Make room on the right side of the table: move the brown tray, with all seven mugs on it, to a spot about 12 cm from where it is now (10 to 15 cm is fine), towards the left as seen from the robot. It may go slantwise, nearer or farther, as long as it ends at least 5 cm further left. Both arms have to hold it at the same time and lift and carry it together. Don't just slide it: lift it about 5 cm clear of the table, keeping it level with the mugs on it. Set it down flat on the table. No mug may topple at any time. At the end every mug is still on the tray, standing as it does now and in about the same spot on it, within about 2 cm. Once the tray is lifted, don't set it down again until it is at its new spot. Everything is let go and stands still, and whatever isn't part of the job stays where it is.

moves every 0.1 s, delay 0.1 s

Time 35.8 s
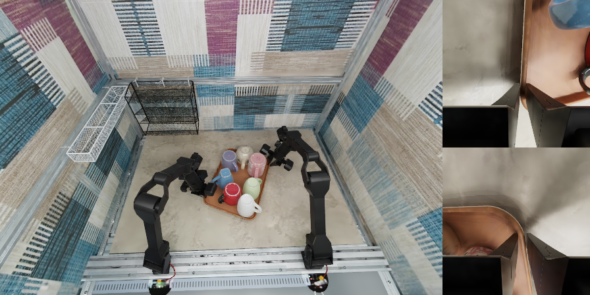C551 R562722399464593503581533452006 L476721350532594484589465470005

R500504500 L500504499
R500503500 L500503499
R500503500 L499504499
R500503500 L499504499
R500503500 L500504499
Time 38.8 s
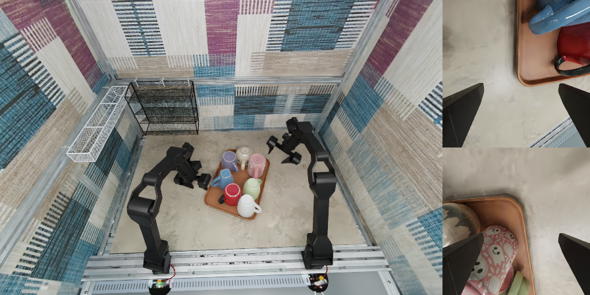C551 R568706399462592506580536452081 L471706353535593486588463469080

R501502500 L499503498
hold
hold
hold
hold
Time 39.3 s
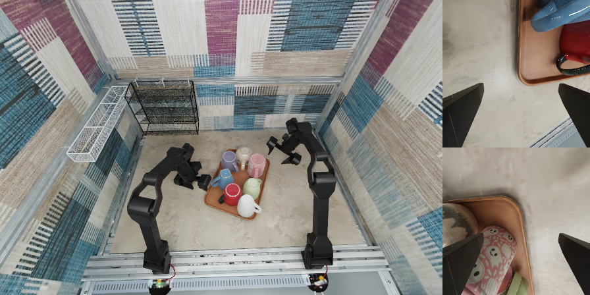C551 R568707399462593505580535452081 L470707352534593486588463470080

hold
hold
hold
hold
hold
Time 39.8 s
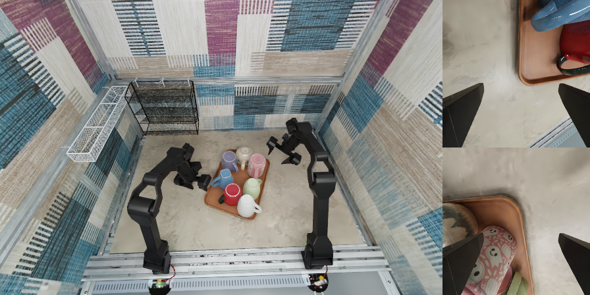C551 R568707399462593505580535452081 L470707352534593485588463470080

hold
hold
hold
hold
hold
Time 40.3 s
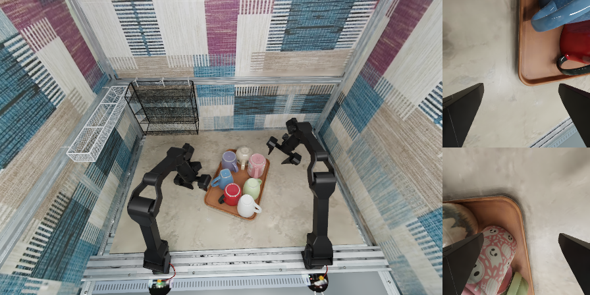C551 R568707399463593505580535452081 L470707352534593485588463470080

done
